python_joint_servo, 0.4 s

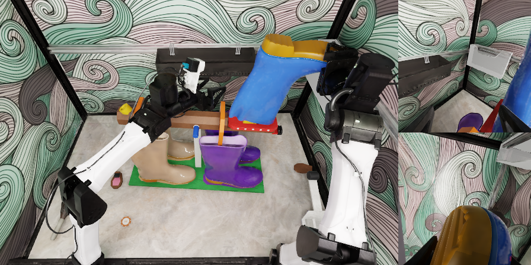R joints -16 84 113 -30 -11 79, 402 -389 554, 100 -9 0, -2 -18 -98, 64. L joints -39 112 116 -5 13 -7, 447 -97 436, 62 -78 -1, -78 -62 13, 79. Camera -127 -56 888, 64 1 -77, 0 -100 -1
right.servo_j([-0.283, 1.461, 1.980, -0.528, -0.191, 1.375])
right.gripper.move(0.064)
left.servo_j([-0.689, 1.960, 2.031, -0.086, 0.235, -0.127])
left.gripper.move(0.079)

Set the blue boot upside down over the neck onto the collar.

right.servo_j([-0.202, 1.417, 1.947, -0.507, -0.086, 1.264])
right.gripper.move(0.053)
